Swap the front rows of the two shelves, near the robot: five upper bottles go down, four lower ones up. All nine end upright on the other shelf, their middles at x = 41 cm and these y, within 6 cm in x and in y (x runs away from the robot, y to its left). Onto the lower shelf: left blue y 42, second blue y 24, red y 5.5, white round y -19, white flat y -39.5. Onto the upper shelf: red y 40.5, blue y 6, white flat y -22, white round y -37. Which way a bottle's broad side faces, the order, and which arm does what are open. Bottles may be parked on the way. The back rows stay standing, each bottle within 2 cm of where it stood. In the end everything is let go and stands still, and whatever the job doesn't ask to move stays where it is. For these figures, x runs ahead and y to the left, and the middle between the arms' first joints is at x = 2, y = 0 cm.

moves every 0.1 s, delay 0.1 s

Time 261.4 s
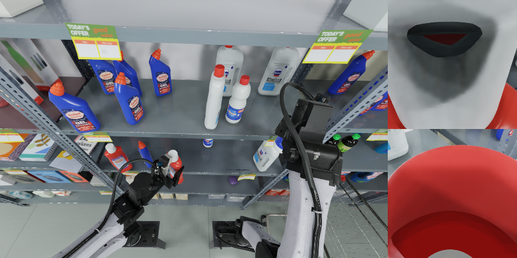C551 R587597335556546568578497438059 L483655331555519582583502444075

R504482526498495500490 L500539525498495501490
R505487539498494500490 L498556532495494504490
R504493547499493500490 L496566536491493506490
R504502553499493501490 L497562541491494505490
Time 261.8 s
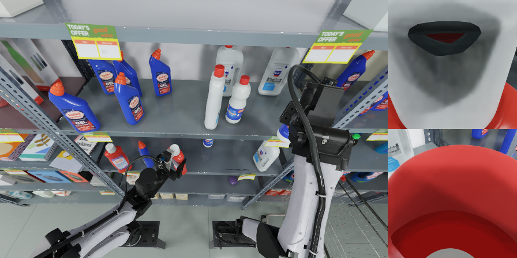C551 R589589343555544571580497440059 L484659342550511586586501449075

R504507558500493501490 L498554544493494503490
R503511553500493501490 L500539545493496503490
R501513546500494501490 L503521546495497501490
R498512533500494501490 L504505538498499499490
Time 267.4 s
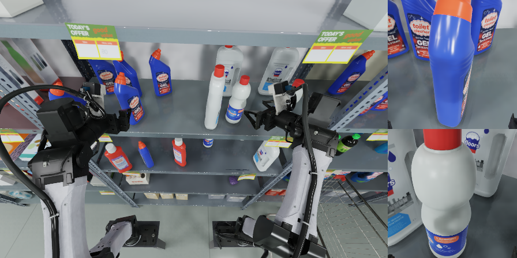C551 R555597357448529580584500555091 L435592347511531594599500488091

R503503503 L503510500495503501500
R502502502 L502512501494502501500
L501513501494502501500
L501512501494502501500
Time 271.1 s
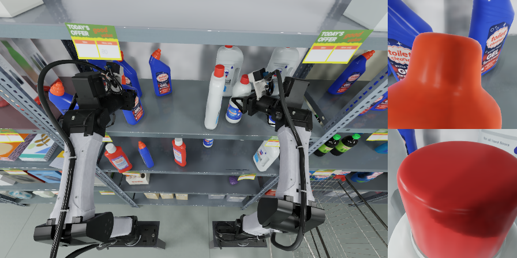C551 R543598373439529574577501564060 L439595373514535593599500485043

R501501500500500500460 L499501500500500500460
R501501500 L499501500500500500460
R501502499 L499501500500500500460
R501496500 L499497500
R501491500 L499493500
R500483499 L499486500
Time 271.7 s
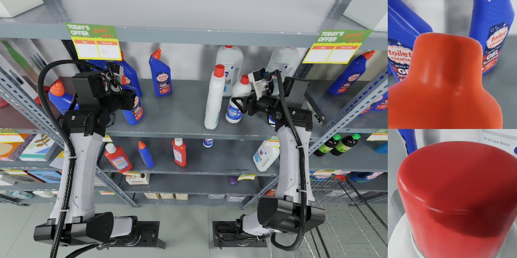C551 R543598373439530573577501564059 L439595373514536592599500485041

R500477501 L499481499
R499474497 L500477498
R498471491505500499490 L501473496504500500490
R496469474506501499490 L507471494505500500490
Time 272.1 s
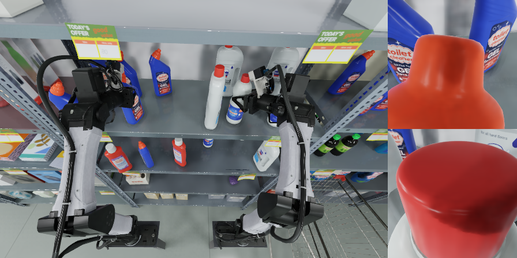C551 R543598373440534572578506562059 L439595375514540590599499485041

R494467460507502499490 L514469493506501500490
R492467437507504499490 L528468490508502500490
R490468419506506499490 L538466489509502499490
R490473421507505499490 L551466486509502499490
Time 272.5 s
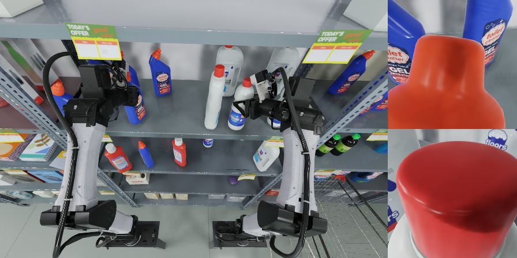C551 R543597362444539573581508557059 L445595375514543589599500485041

R490481432508504499490 L557467485509501498490
R493502451507503500490 L558469484509500498490
R495520465505503500490 L555471485509499497490
R497538478506503501490 L543474488509497497490
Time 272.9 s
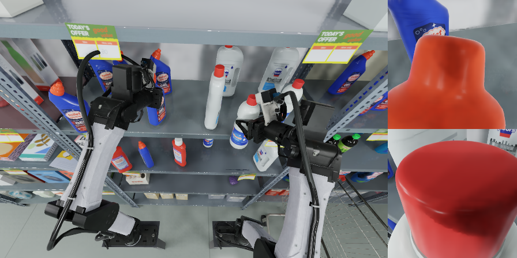C551 R542598340450538578585505552059 L468594373521543588597501476041

R498547484508502501490 L533475490509495496490
R497558487508502501490 L518475492509494496490
R497563490508502501490 L510476494508495495490
R497565493508502501490 L501475496507496495490
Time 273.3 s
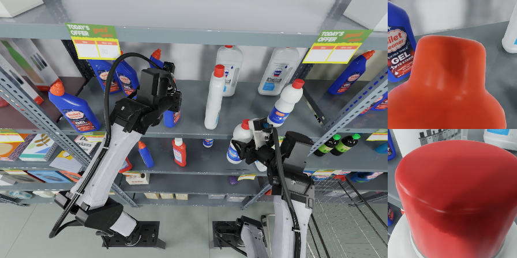C551 R542620336454535582588503548059 L482595371520543588597503476041

R497565495507501502490 L497475497507497495490
R497557499507501502490 L497475497507498496490
R496548501507501501490 L497475496507499496490
R496527502507500501490 L497475496507499496490
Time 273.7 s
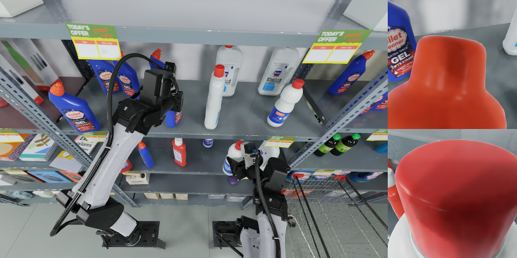C551 R543648335457532585590502544059 L482595371519542589598502478040

R496511502507499501490 L497475496507499496490
R496493502507499500490 L497476496507499496490
R495484502507498500490 L497479495506499497490
R495480501508497500490 L497486495504500498490
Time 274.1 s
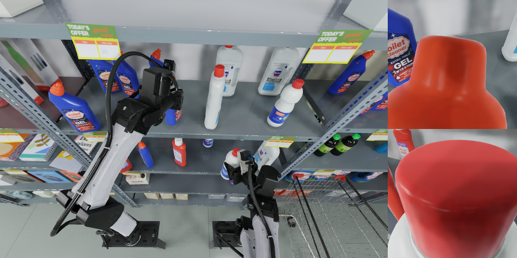C551 R543659336459533585591503542059 L482592371518539590598502479040

R496479501508497500490 L497491495
R496479501508497499490 L497493496
R496480501508497499490 L497493496
R496482500507497500490 L498494495
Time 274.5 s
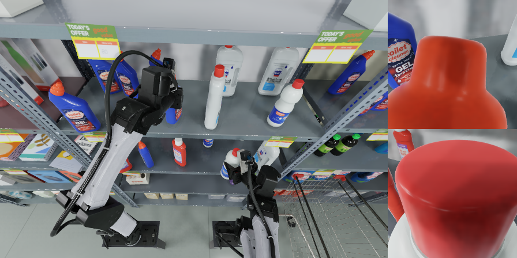C551 R543658336459531586591502542059 L482590371518537591598501480040

R495485500505497500490 L498495496
R496490500503498500490 L499497497
R498492500
R499492501 L501503501
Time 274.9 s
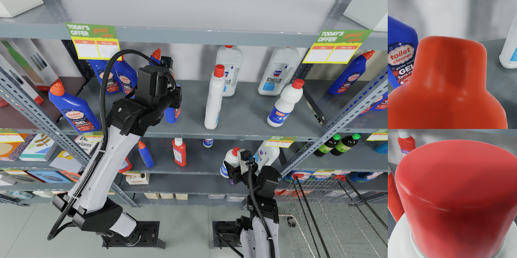C551 R542656336458528586590501544059 L481588370519535592598501480040

R499492501 L501504502
R500493501 L502504502
R500494501 L502504502
R500495501 L502504502
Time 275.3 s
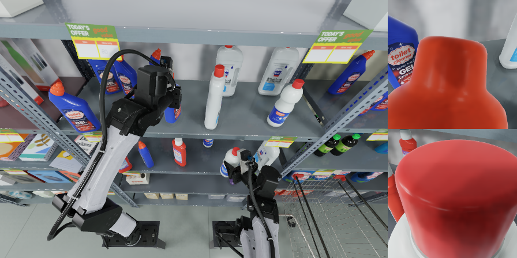C551 R542655336457527586590500544059 L481588370519535592598501480040

R500498500 L501504502
R501499500 L501504502
L501504502
L501504502
R501507502 L501507502
R502514504 L501510502
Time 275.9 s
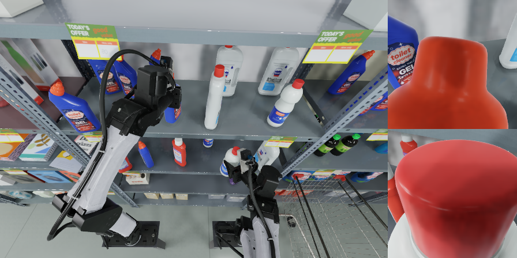C551 R542654336457526586589499545059 L481588370519535592598501480040

R502532511500502501490 L501516501
R502557516496503502490 L500519499
R503577524489505503490 L498515496
R506584528484508504490 L497509494
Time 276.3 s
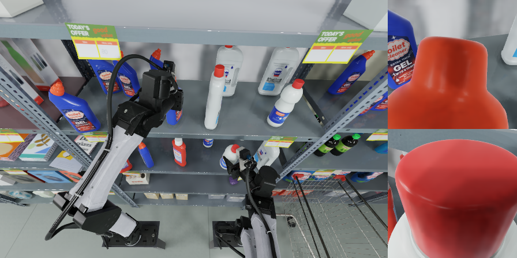C551 R541654341455515588588492546059 L482593372519537591598501480040

R509576532485511503490 L496505493
R510569533486512502490 L496504494
R510563534487512501490 L497502495
R510557535488513501490 L498502495
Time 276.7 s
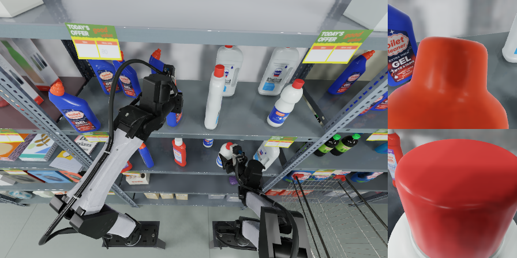C551 R541673355459522589591497542059 L482595371519536592598501480040

R510538534493512500490 L498502496
R511525531496511500490 L498502496
R510523518497509500490 L498502496
R508525508496507500490 L498502496
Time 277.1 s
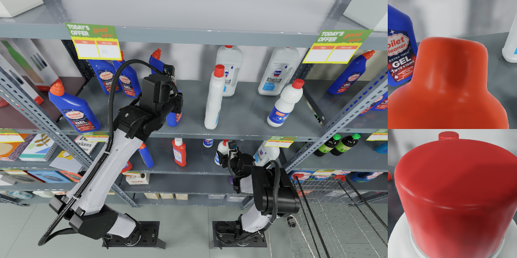C551 R542684367466527590593500536059 L482595371519535592598501480040

R506528500495505500490 L498502497
R505528496496504499490 L499502498
R504524495497504499490 L500502499
R504522494496504499490 L500502500
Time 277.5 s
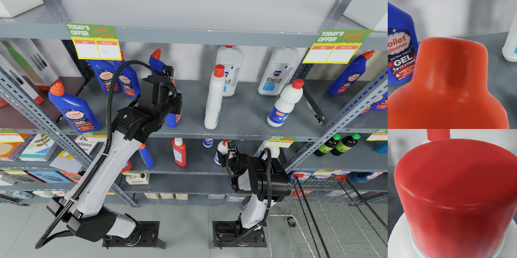C551 R542689369468527591594500533059 L482595370519535592598501480040

R504518493496503499490 L500502500
R504514493496503500490 L501502500
R504510494497503499490 L500502500
R504510494497503499490 L500502501
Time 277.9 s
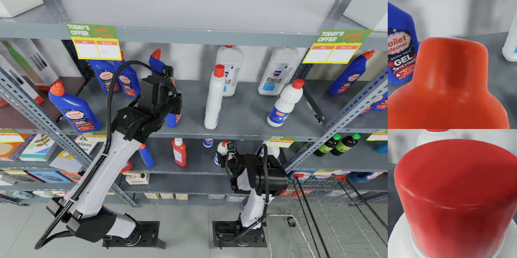C551 R542692369468528591594500533059 L481595370519535592598501480040

R504510493497503499490 L500502501
R504510493497503499490 L500502501
R503510493496503500490 L500502501
R502509493496502500490 L500502501
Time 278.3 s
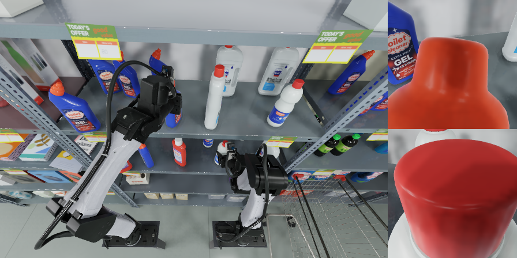C551 R543692369469528591595500532059 L481595370519535592598501480040

R501508493497501500490 L500502501
R500507493 L500502501
R499505495
R499503498 L501502501
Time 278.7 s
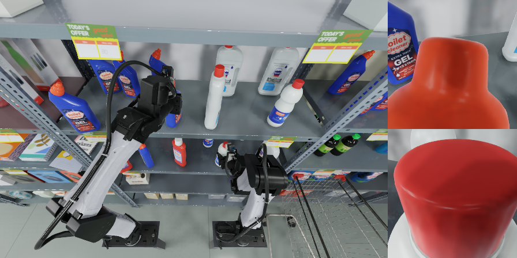C551 R543694368471530591595500530059 L481595370519535592598501480040

R500501499
hold
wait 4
R500500500499500500534 L500501500499500500540
R500500499499500500534 L500501500499500500540
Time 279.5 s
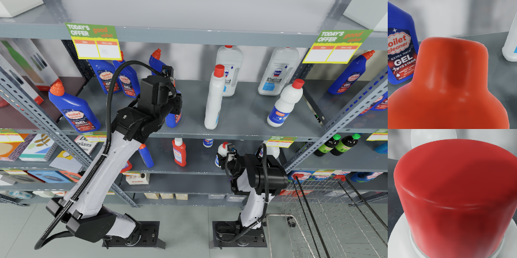C551 R543694368471530591595500530062 L481595370519535592598501480043

R500500499499500500527 L500502499499500500540
L500504500498500501514
R501500494497500500500 L499504496498500501508
R502500490496500499500 L499504493
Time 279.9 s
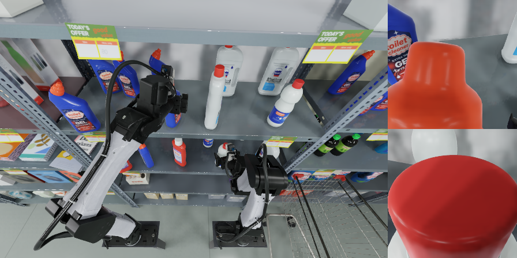C551 R543694368471530591595500530091 L481594370519534592598500480089

R504498485495500499500 L496504484
R504500481494499498500 L496508477
R505500480494499498500 L495511469497500502500
R506499481495500497500 L493513465496499502500
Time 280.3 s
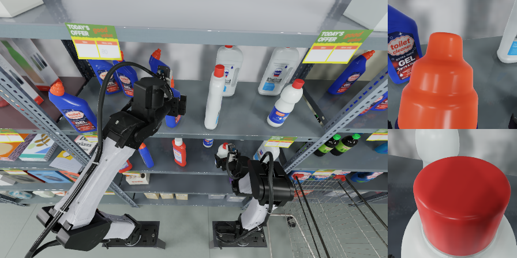C551 R544692364471535589595502531091 L480591364521532592598500478090

R506500481494500497500 L490514468496497502500
R507501481494500497500 L489513474496495502500
R507499479494500497500 L483514480496490502500
R507498476494499497500 L479516484496486502500
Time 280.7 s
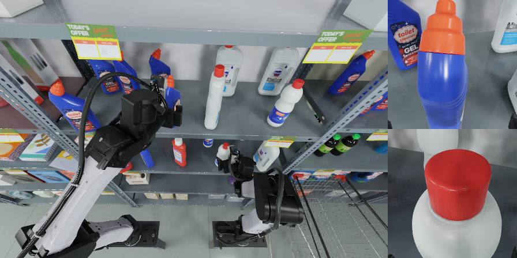C551 R545690359472541587595502530091 L478591352521531593598500478090

R503488473496501498500 L468515489497479502500
R500479472499502498500 L459513491498473501500
R494462472504505499500 L452511497499468501500
R490451474507508500500 L450510500500465501500
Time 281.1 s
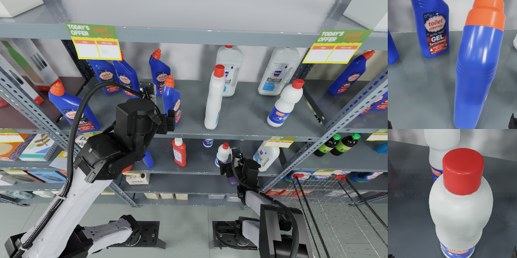C551 R546684350473544586595502530091 L468591346505531595600500495090

R487438478509511501500 L450510504500463502500
R489430483509514502500 L450508505501462502500
R492415491511516502500 L451506507503462502500
R495409494511518502500 L449500507505462502500
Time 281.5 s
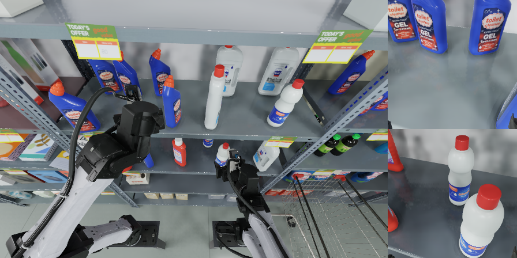C551 R537664340474537589596500528091 L455594346473532591596502527090

R497411496510519502500 L448497505506462502500
R498414498509519502500 L449496504507463503500
R499414505509518501500 L450497504507463504500
R498417511508516500500 L450497503507464505500
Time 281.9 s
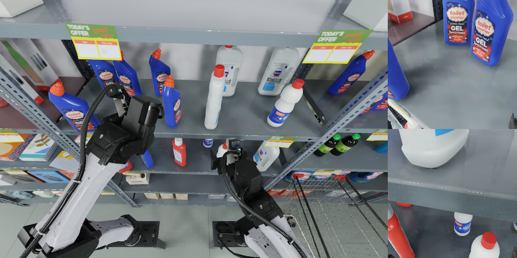C551 R530633337479524595598500521091 L439594347442528577580503560090

R495420515507514499500 L451496504508464506500
R491421515507513499500 L451496503509465507500
R491429514506511499500 L456496503509469507500
R492437513506510499500 L461496503508472507500
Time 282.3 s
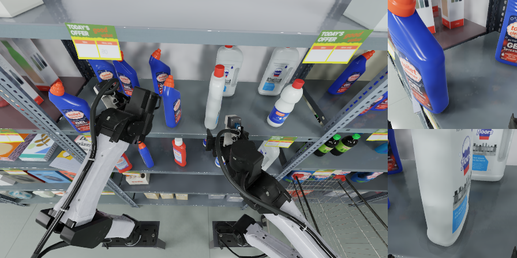C551 R524605340486515598599500514091 L423595347418522552554504584090

R496456510504509498500 L472495502506479507500
R498470508502507498500 L481496504507485506500
R501489506500506496500 L490496503505491504500
R502495504500505497500 L493496501503494504500
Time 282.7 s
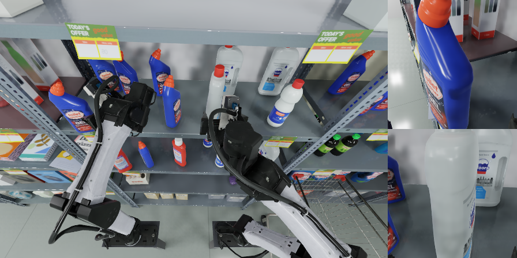C551 R521590343491511599600501509091 L415594347408516536537502593090

R502498502500504497500 L497498503501496504500
R502499503500503497500 L497500503499496504500
R501499503499503497500 L497501503499497504500
R501499503499502497500 L498500503499497504500
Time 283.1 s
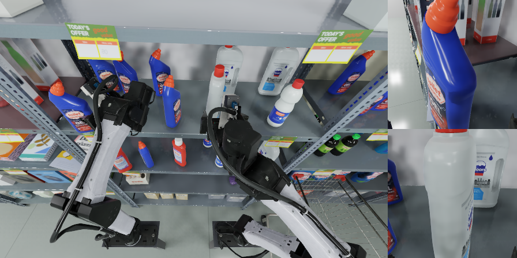C551 R521590343493510599600501507091 L414593347407515535535499594090

R501499503499502498500 L498502502498498503500
L499503502497498503500
L499502502
hold
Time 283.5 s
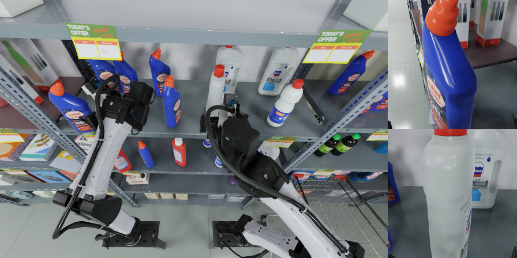C551 R521589344495511599600499505091 L413594348406513532533501594090

hold
hold
hold
R500500503 L495500500500501497500
R500500507500501500500 L490500501499502495500
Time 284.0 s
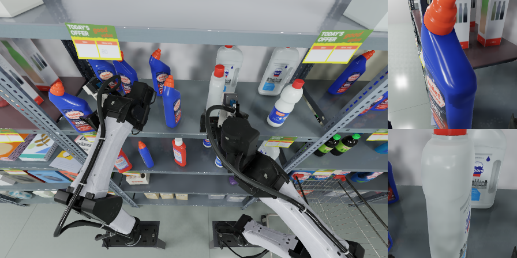C551 R521589344495511599600498505091 L413594348406512532532501595090

R499499517500502500500 L483502501495504494500
R500498525500503500500 L479505501491506493500
R500498532 L480507503488507495500
R500499535 L485509507488507497500
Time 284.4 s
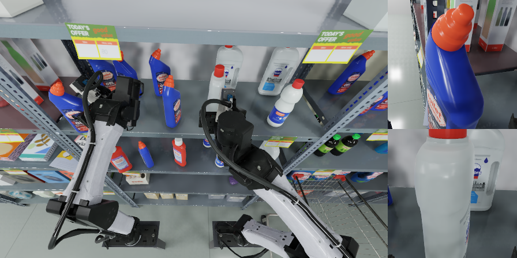C551 R521589350500512599600498501091 L406591349406515531530493595090

R498498533 L488511510489507498500
R496499530501496501500 L487510510490507499500
R496498526501496501500 L484508510492507499500
R496498523501496501500 L482506510493507499500
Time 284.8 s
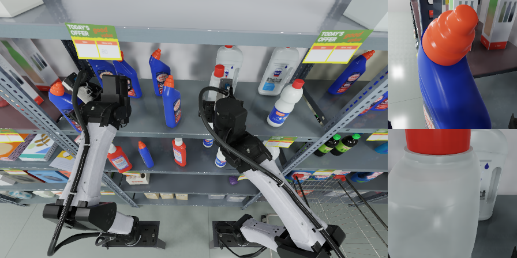C551 R522589361502512599600498498091 L400593351407518531531496595090

R496498519501496501500 L482506510493507499500
R497498517501497501500 L484507511493507499500
R498498514501497501500 L488507511493507499500
R498497512501497501500 L491507511494507499500
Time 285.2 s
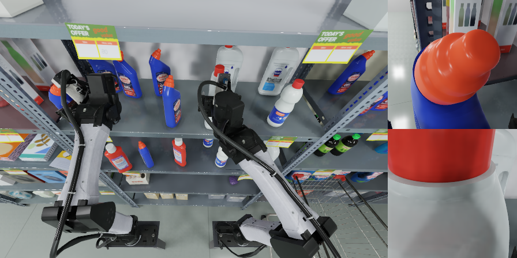C551 R521590367501512599600498499091 L392592353407518531531497595090

R498497508 L497508510494506499500
R498497505 L501509509495506499500
R498497503 L503509509496506499500
R498498503 L503509508496505499500
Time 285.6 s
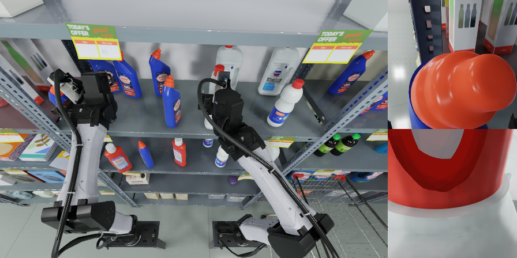C551 R521590369500512599600498500091 L390592353407519531532498595090

R499498503 L503509507496505498500
R499498503 L503508507496505498500
R499499503 L503507506497504499500
R499499502 L502506504497503499500
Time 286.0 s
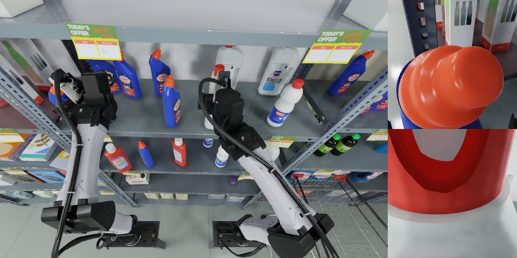C551 R521589369499512599600498501091 L390593354408520534534499594090

L501504503
hold
hold
hold
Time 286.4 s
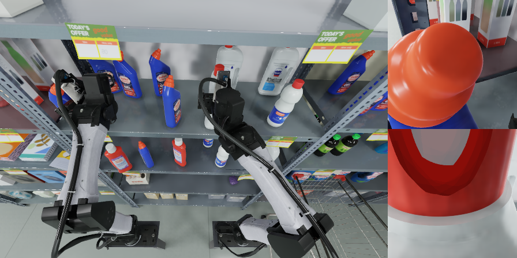C551 R520589369498511599600499502091 L390594355409522535536501593090

hold
hold
hold
L500498499
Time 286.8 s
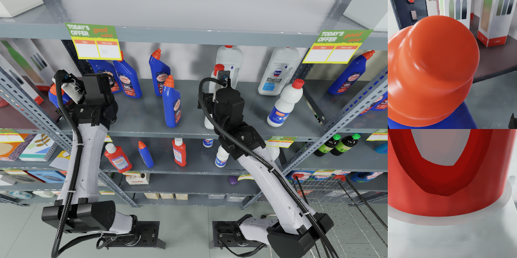C551 R520589369498511599600499502091 L390595355409522535537502593090

L500497499
L500497499
R501500500500501500460 L500497499501499500460
R501500500500500500460 L500497499502499501460
R501500500500500500460 L500497500502500500460
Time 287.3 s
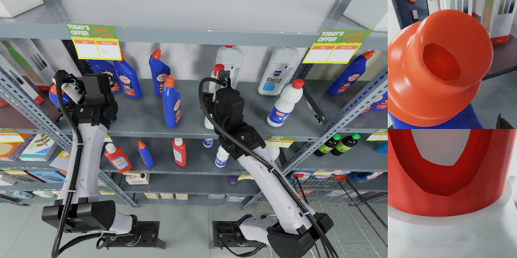C551 R520589369498511599600499502062 L390595355409522535536502593061

R500500500500500500460 L501498500501500500460
R500500500500501500460 L501499499500500500460
R501500500500501500460 L501499499500500501460
R501500500500501500460 L501499499500500501460
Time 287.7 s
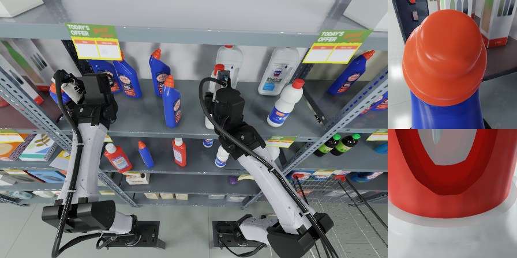C551 R520589369497511599600499503045 L390594355409522535536501593041

R500500500500501500460 L500499499500500500460
L500499499500500500460
R501495500 L500494499
R501490500 L500488499
R501483499 L500482499
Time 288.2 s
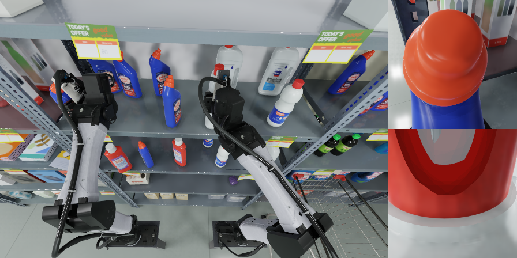C551 R520589370498512599600499503045 L390594355409522535536502593040

R502477497 L500475499
R504473496 L503472498504502501490
R507469494504500502490 L505469497507503501490
R517469492506500503490 L515469497507510501490
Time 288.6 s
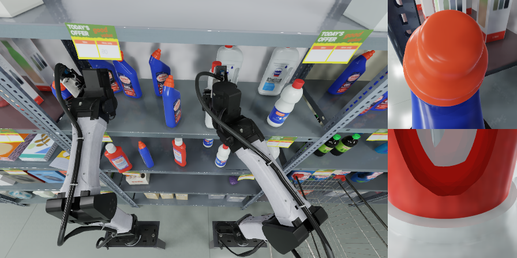C551 R519589372498517599600496503045 L391593358410526536539507592040

R527469492507500503490 L524470499507516501490
R545470490507500503490 L539472504507526501490
R557470487507500503490 L548472504508533500490
R562470480508500502490 L552476502507536500490
